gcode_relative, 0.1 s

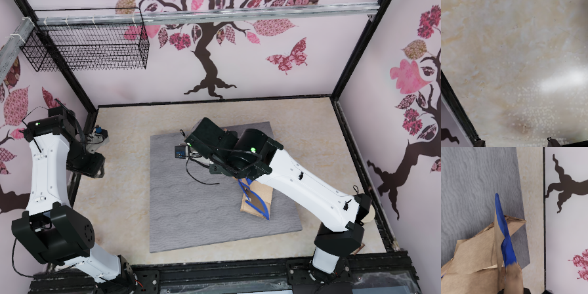R 280 -6 340, 67 11 -73, 74 -7 67, 12. L 302 385 206, 8 2 -100, -35 -94 -4, 44. Camera -97 3 922, 54 -2 -84, -6 -100 -1

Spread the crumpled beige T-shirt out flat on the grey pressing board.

T1 G91 G1 X0.1 Y0.0 Z-1.5 A-0.1 B0.3 C0.0 S0.0
T2 G91 G1 X0.0 Y0.0 Z0.0 A0.0 B0.0 C0.0 S44.9
